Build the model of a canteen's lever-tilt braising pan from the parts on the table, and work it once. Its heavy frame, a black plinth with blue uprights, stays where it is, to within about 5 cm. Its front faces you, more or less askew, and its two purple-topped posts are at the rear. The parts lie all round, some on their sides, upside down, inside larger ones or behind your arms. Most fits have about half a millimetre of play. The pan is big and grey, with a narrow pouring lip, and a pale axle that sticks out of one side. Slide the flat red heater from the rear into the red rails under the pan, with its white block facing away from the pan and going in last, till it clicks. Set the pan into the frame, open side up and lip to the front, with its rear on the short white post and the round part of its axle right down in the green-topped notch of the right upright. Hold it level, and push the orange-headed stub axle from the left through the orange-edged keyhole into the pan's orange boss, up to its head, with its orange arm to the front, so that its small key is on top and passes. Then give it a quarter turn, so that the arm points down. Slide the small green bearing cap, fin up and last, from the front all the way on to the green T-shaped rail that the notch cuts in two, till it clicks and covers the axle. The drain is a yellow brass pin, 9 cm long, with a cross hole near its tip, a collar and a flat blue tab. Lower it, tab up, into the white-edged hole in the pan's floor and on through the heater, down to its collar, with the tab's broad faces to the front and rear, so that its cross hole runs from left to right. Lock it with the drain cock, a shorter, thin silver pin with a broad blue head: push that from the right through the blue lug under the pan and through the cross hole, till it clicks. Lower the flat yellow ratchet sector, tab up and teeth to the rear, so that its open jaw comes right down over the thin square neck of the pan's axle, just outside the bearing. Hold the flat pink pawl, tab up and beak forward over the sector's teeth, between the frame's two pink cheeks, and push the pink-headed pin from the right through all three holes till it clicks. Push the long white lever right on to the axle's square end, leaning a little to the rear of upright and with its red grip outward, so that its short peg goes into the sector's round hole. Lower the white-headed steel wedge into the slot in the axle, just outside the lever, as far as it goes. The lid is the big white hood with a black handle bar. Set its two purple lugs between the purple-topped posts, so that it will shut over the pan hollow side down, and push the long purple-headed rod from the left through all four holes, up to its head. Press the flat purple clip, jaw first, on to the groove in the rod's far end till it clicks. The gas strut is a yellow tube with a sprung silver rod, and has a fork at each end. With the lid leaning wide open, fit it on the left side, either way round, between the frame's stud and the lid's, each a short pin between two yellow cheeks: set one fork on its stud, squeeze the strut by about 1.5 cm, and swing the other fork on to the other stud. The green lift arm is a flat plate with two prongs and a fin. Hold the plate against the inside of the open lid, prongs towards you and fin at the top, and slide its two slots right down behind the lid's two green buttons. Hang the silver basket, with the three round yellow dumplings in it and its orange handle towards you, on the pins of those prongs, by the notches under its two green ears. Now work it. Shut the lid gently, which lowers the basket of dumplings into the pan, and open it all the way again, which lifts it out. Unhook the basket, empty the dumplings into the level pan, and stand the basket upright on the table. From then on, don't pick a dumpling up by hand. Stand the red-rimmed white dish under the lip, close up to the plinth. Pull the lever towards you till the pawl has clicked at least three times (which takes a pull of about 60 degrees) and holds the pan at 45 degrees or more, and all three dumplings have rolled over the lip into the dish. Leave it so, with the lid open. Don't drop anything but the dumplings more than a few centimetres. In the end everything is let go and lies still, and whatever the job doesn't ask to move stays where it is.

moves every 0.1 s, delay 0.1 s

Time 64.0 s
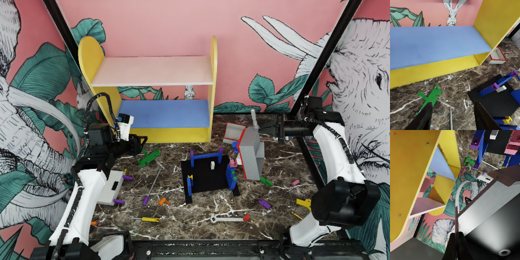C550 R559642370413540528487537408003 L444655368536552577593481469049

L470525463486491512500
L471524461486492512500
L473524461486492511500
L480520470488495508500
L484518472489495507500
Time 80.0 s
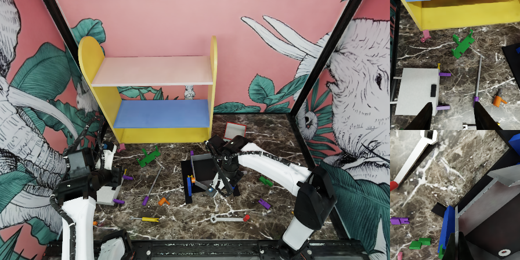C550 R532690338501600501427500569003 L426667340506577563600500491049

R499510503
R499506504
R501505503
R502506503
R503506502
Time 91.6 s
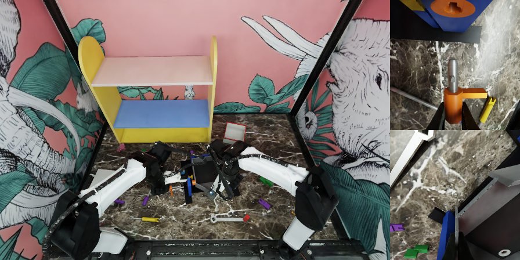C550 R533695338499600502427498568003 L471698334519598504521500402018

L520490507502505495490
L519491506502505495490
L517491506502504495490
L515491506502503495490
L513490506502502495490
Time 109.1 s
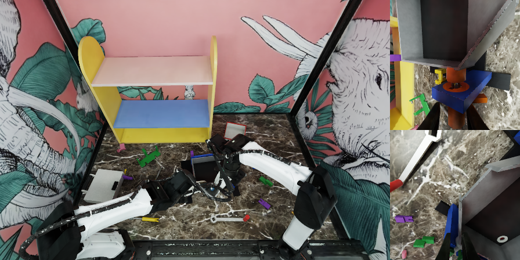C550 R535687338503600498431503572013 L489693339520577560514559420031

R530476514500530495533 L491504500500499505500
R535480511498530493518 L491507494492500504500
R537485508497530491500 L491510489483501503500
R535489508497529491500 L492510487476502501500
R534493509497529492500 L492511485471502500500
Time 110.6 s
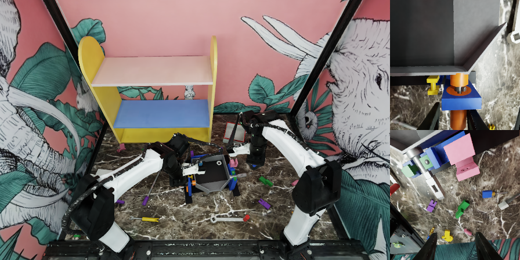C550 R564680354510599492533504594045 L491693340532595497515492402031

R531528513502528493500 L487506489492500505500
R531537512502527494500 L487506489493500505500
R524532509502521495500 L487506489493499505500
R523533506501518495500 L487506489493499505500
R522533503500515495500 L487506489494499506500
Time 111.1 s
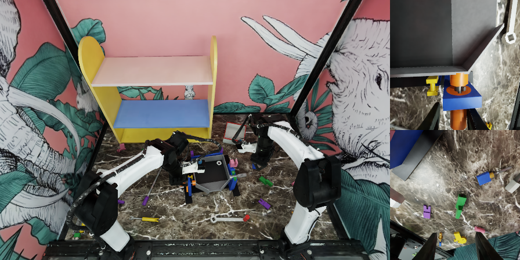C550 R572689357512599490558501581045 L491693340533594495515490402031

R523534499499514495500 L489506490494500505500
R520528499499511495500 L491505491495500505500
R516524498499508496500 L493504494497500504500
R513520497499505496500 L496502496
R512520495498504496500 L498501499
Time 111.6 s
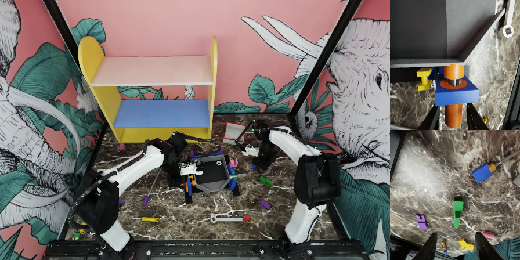C550 R577699357512598487569501573045 L488694338529595490516485402031

R512519494498504496500
R511517495498503497500
R512515495498503497500
R512514495498503497500
R511514494498503497500
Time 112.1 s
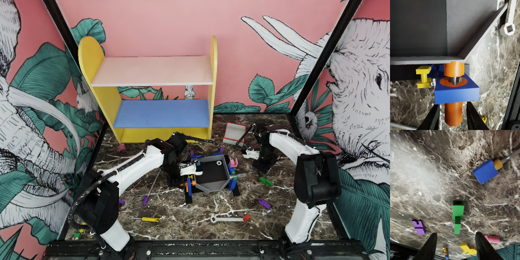C550 R579703356512598486571501570045 L488695338528595491516486402031

R510514493497502497500
R509512494497502497500
R509509495498502497500
R509507495498501497500
R509506495498501497500
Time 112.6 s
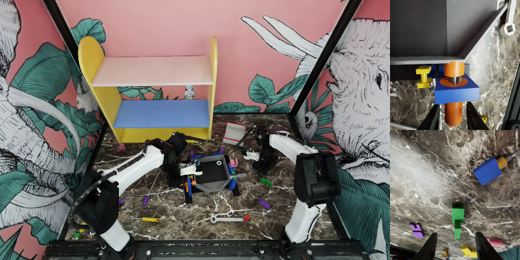C550 R579706356512598486572501569045 L488695338528595491516486402031

R508505495498501497500
R508505495498501497500
R507504495498501497500
R505503497
R503502499
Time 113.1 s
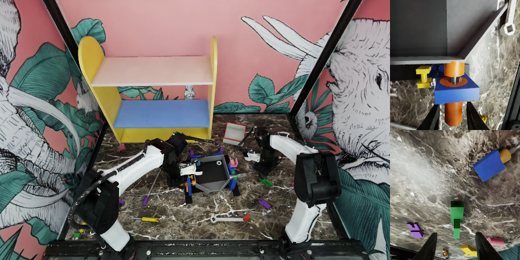C550 R581707355514598484573500569045 L488695338528595491516486402031

hold
hold
hold
hold
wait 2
L500499500500500500469
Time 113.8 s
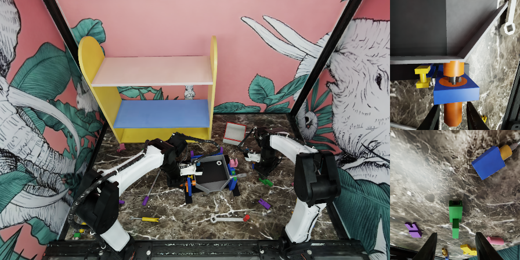C550 R582707355515598484573500569045 L487695338528595490516485402031

L500499500500500500469
L500499500500500500483
L500499500500500499483
L500499500500500499483
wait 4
L502499500506501500490
L503499501513501500490
L503498503518501501490
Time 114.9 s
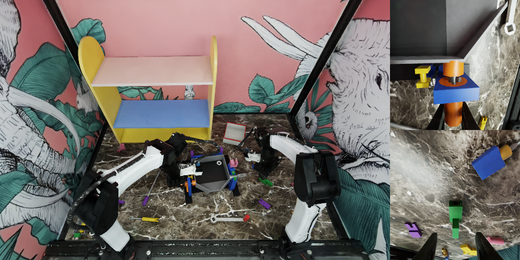C550 R582707355515598484573500568045 L487695338529596494515489402019

L502498504520500502490
L502498503513500502490
L503498503507500501490
L503498503503500501490
L502498501
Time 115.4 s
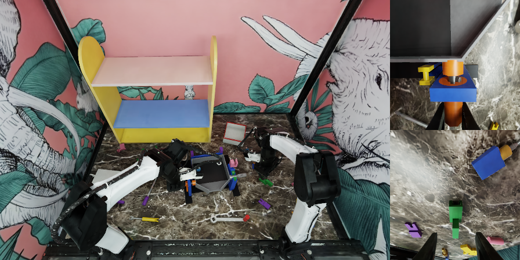C550 R582707355515598484573500568045 L487695338527596509515505401019

L502498501
L502498501
L502498501
L502498501
L502498501
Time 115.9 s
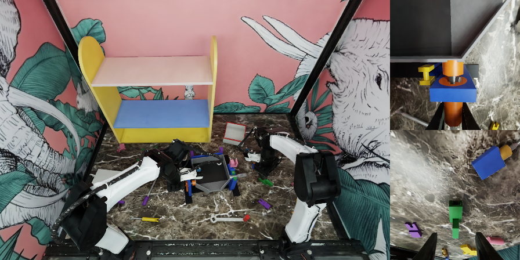C550 R582707355515598484573500568045 L487695338526596510515506401019

L502498501
L502498501
L502498501
L502499501
L502497507509498500490
L503495512517497501490
L502494514524496501490
L503493515529496501490
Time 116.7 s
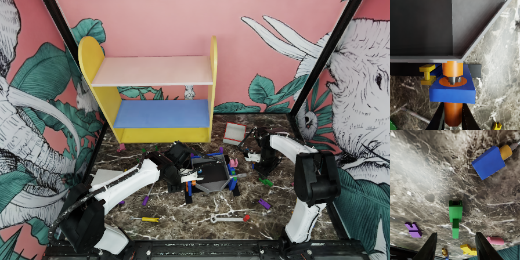C550 R582707355515597484573500568045 L487695338523596517515514402019

L503492514530496500490
L503491514530496500490
L503491514529496500490
L503489513529496499490
L503491510526497499490
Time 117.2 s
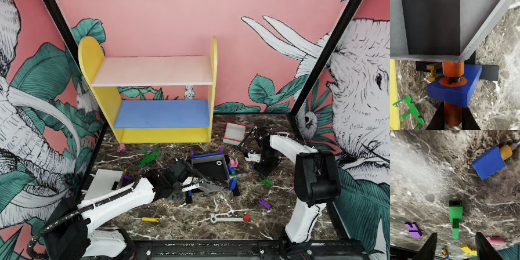C550 R582707355515597484573500568045 L487695339518587546513545411019

L503492508523498499490
L503493507518498498490
L502495504517499498490
L502497502516500499490
L502498501515500499490
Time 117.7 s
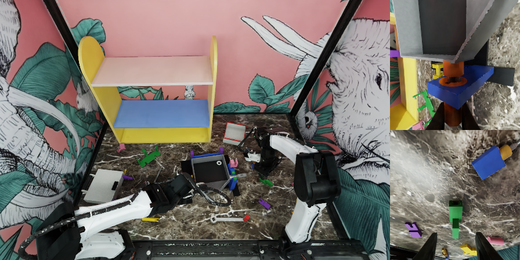C550 R582707355515597484573500568045 L487694339516574565511564424019

L502498501511500499490
L502498501507501499490
L502498501504501499490
L502498501503501499490
L503498500502501498490
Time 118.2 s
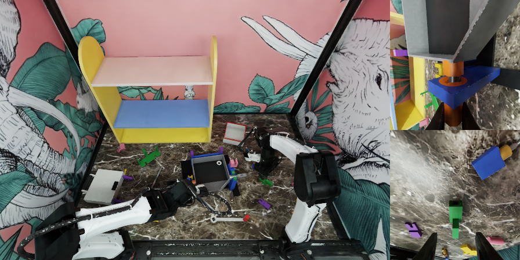C550 R582707355515597484573500568045 L487694339515568571511571430019

L503499500502501498490
L503498500
L502498501
L502498501
L502498500
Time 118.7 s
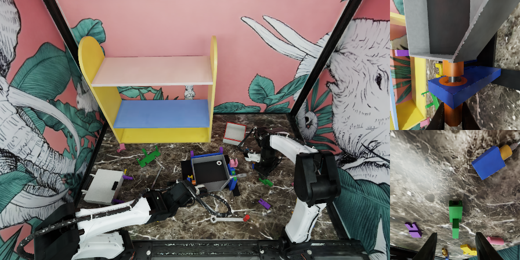C550 R582707355515597484573500568045 L487694339515567573511572431019

L502498500
L502498500
L502498500
R505505494499500499500 L502498500
R509509489498500499500 L502498500
R512511487498500498500 L502498500
R512508491 L502498500
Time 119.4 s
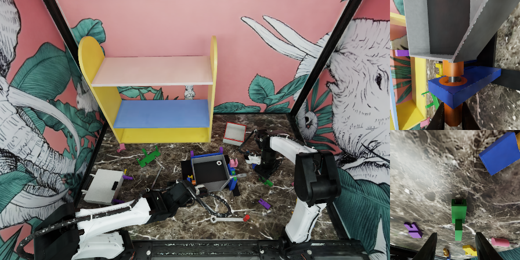C550 R584711350516597479574502567045 L487694339516567573511572431019

R507502498502498498500 L502498500
R505501501503497499500 L502498500
R504500503503497499500 L502499500
R504502502503498500500 L502499500
R505502501503498500500 L502499501
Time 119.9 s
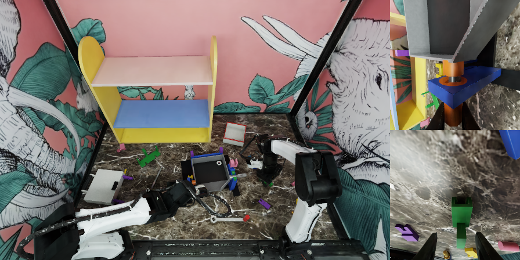C550 R586714348517596478574502567045 L487694339515567573511572431019

R505502501503498499500 L502499500
R504502501503498499500 L502499501
R503500503503498499500 L502498501
R502498504503498500500 L502499501
R502496505503498500500 L502499501
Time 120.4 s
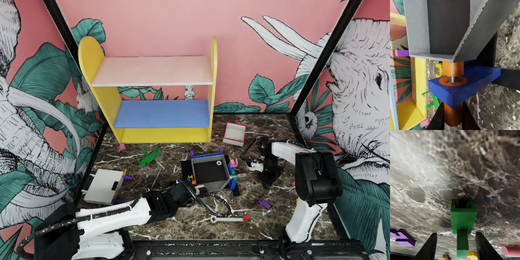C550 R587716347518596478574502567045 L487694339515567573511572431019

R502496504502498500500 L502499501
R501496503 L502499500
R501495503 L502499500
R501496503 L502499501
R501496503 L502499501
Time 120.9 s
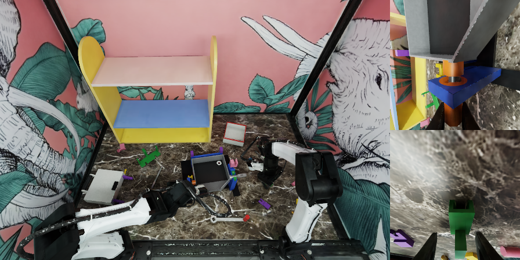C550 R587716347518596478573502568045 L487694339515567573511572431019

R501496503 L502499501
R500496503 L501499501
R500496503 L502499501
R499496503 L502499501
R499497502 L501499500
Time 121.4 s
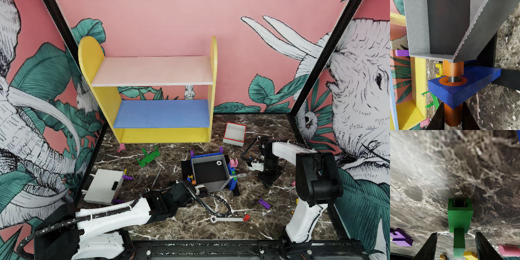C550 R587716348518596479573501569045 L487694339515567573511572431019

R499499502 L501499501
R500499501 L501499501
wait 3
R500500500500500500460
R500500500500500500460
R500500500500500500475
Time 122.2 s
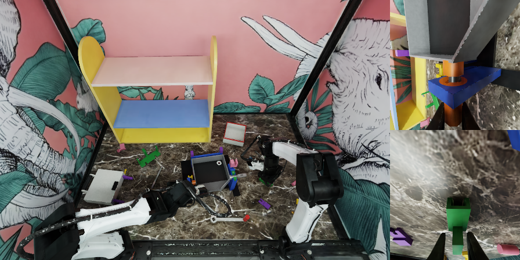C550 R587715348518596480573501569017 L487694339516567573511572431019

R500500500500500500491
R500500500500500500491
R500500500500500500491
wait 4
R500494497499500500491 L499499501
R500488493497500500491 L497500501500499501490
R498479495499504500491 L498500501500499501514
R495472497500507500491 L498500501500499501510
R491478496501515501491 L498500501500499501508
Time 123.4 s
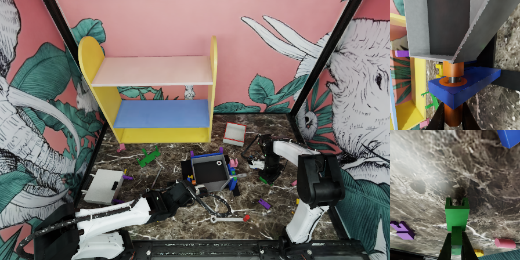C550 R587710349518597481574499568010 L491693339522565573514571432029

R488487493501522501491 L486507499499497507500
R486496488500527502491 L482507496499496509500
R483500488499530503491 L480505491498496510500
R481500489499531503491 L479503488498496510500
R480500489499532503491 L477502486497496510500
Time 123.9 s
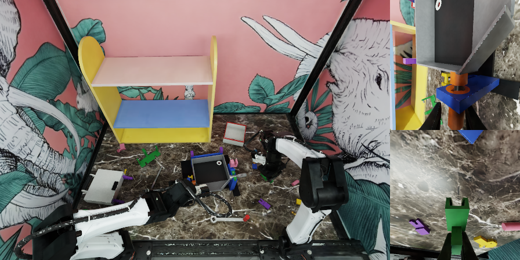C550 R585706348512597481590497544010 L491691338523564573515572432028

R480500489499531503491 L474503485496495511500
R480500489499531503491 L470503484495495512500
R480501488498531503491 L457505489490490510500
R481502487497531503491 L444507495486486508500
R481503486495531503491 L435508499483481504500
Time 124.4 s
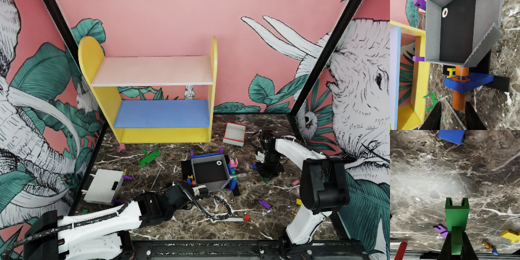C550 R580705348504598481599498513010 L489685335525565572520569431028

R481502486495530503491 L433509500482479502500
R481503486494530503491 L437510498481480499500
R481503486494529503491 L442511496481481498500
R483507489495525502491 L446511495482482496500
R485511491496521502491 L450511494482482494500
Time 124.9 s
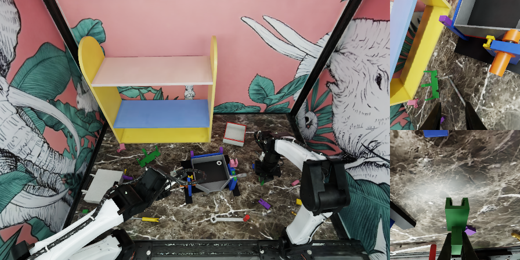C550 R575705346495598479598500479010 L470678341517569571548556433028

R488517494498514502491 L452511493482482492500
R491523497499509502491 L454511491482482491500
R493525497499505502491 L457511488482482490500
R494526496497503501491 L460511486481482489500
R495524495496502501491 L463511483481482488500
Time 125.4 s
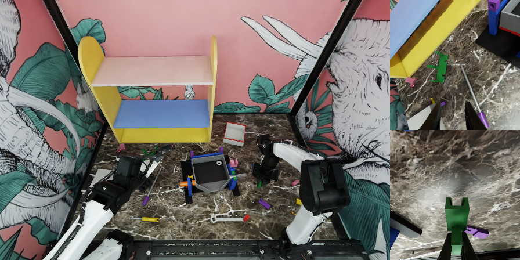C550 R573710344492598480594501465010 L451672346512570570576539448028

R495522493495502501491 L465511482481481487500
R495519492495501501491 L468512479481481485500
R495515493496501501491 L469512478482481484500
R495513493496501501491 L471512478483482485500
R495513493496501501491 L476513478484484486500
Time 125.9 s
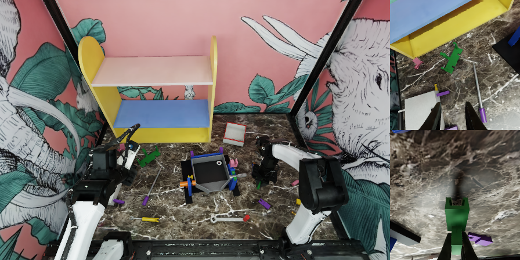C550 R573713345492598480593501464010 L437666346508570571593520469028

R495512492495501501491 L482514479484487488500
R496512492495501501491 L490518479485492491500
R496510493496501501491 L492520480485493492500
R498506495 L492520479485493493500
R499502499 L491518480486492493500
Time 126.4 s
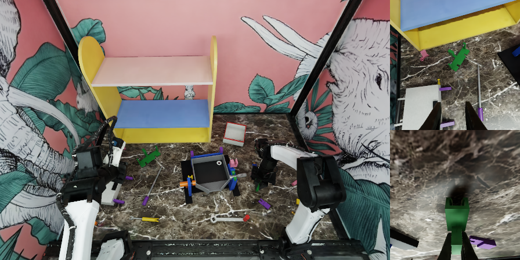C550 R572715343491597477593500464010 L431663346507570571597511479028

L491518481486493493500
L492519481486493493500
L493520481486493493500
L494519481487494493500
L496520481487495494500
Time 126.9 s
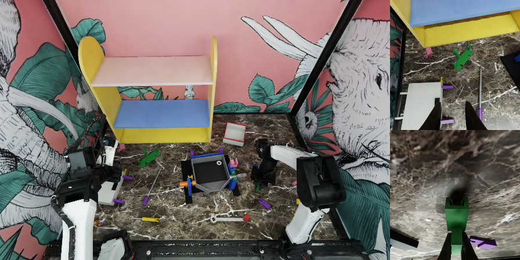C550 R572715343491597477593500463010 L427662345506569572599506487028

L498521482486496495500
L501521483486497496500
L501521483486498496500
L501522483486498496500
L501524483486498496500
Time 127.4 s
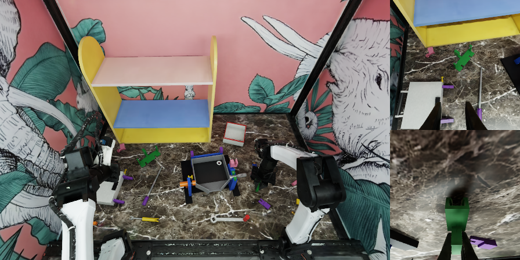C550 R572715343491597477593500463010 L426661344505569572599504489028

L501521483487498497500
L501518485490498498500
L501514488492499498500
L500510491494499499500
L500508493496499500500
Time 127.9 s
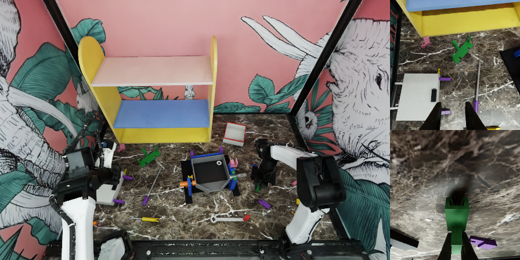C550 R572715343491597477593500463010 L427665341507575565600500490028

L500505496
L500503499
L500502500
hold
hold
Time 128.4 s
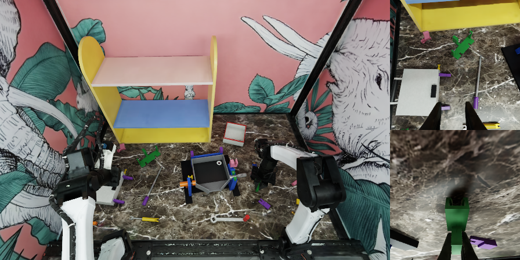C550 R572715343491597477593500463010 L426666340506577564600500491028

hold
hold
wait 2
R500501500500500500514
R501500500500501500514
R501500500500501500512
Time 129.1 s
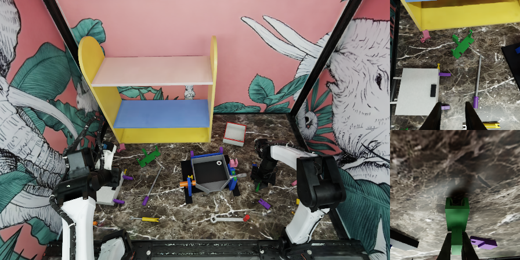C550 R572716343490597476593500463016 L426667340506577564600500491028

R502496502
R504486501499500498500
R506478499498500498500
R506469504501500497500
R505465507504499495500
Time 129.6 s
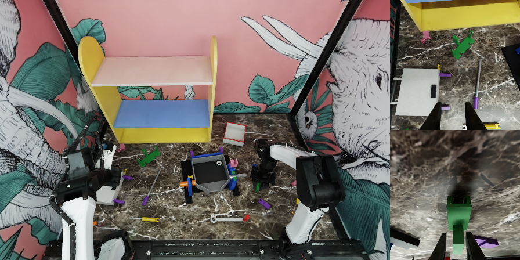C550 R572715343490596475593500463022 L426666340506577564600500491028

R504466506512500491513
R504468504519502487513
R502470499523502485507
R502474498526503484500
R503481499528504484500
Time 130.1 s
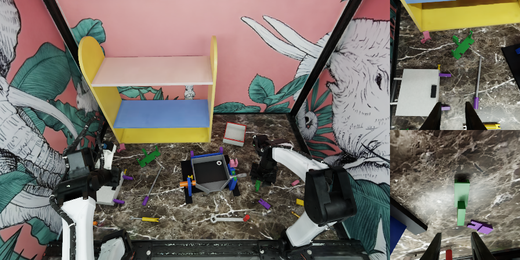C550 R570705343498600491593499464035 L426666340506577564600500491028

R503484500529505484500
R504487501531506486500
R504487503533506487500
R502490501533504490500
R501491501532502493500
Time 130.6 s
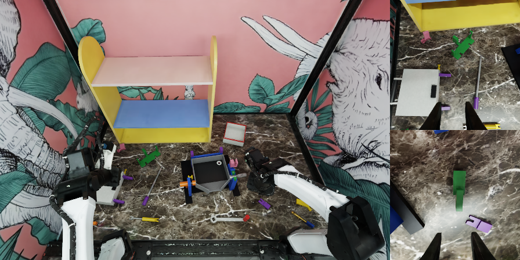C550 R568703336512597520594495465035 L426666340506577564600500491028

R501491504528502496500
R505493511521504497500
R507495516516505498500
R507497517512505498500
R507499515510504498500
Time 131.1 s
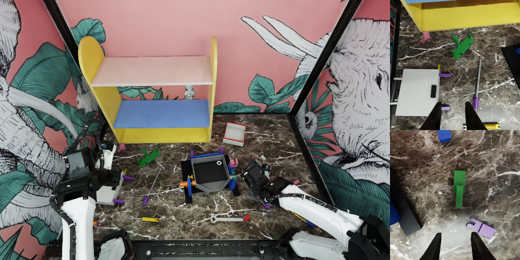C550 R568705334515590540594499467035 L426666340506577564600500491028

R507499514509503498500
R508500513508503498500
R509501512507503497500
R507498512506503497500
R506495511506502497500
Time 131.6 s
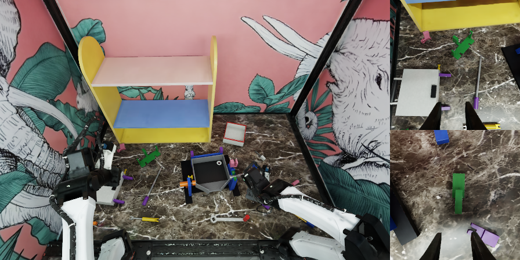C550 R568708335516589542594500465035 L426666340506577564600500491028

R506493510506502498500
R506492510507502498500
R506492509506502498500
R506492508506501497500
R505493507505501498500
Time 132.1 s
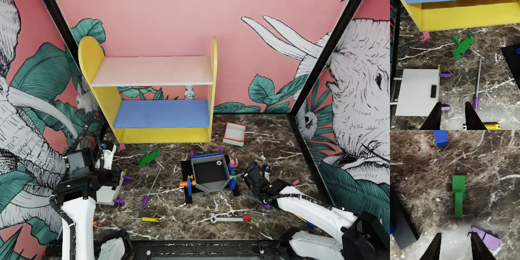C550 R569708336517589543593500464035 L426666340506577564600500491028

R504494505504501499500
R502496503
R501498501
hold
hold
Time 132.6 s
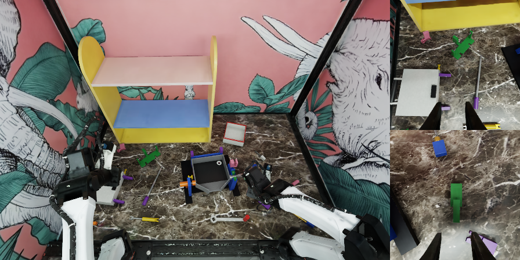C550 R570706337518587547593500463035 L426666340506577564600500491028

hold
R501507504
R503513507500500500500
R503516509
R501517509
R498511508
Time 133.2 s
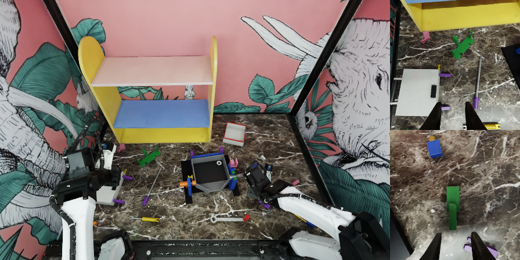C550 R572709339520586546593499462035 L426666340506577564600500491028

R497509507
R496508506
R497511505499498501500
R498512504
R498512504
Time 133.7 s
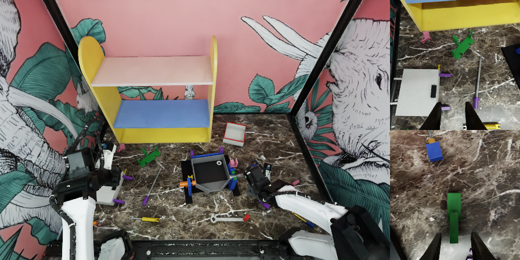C550 R572712341520585548593499462035 L426666340506577564600500491028

R497510504
R496508503
R495506501
R496505499
R496505498
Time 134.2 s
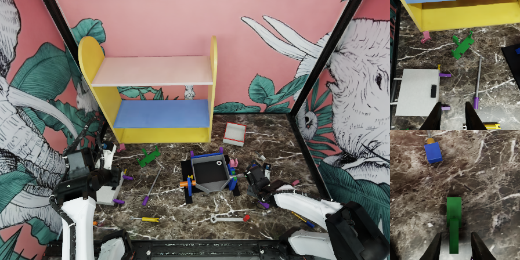C550 R573713343521585549593499463035 L426666340506577564600500491028

R496506498
R497505498
R498504498
R499501499
hold
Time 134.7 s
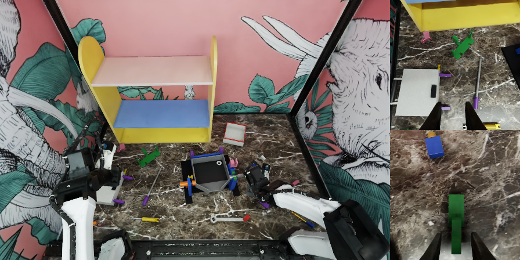C550 R572715342519586547593499464035 L426666340506577564600500491028

hold
hold
R500499500501501499465
R500500500501501499465
R500500500500501499486
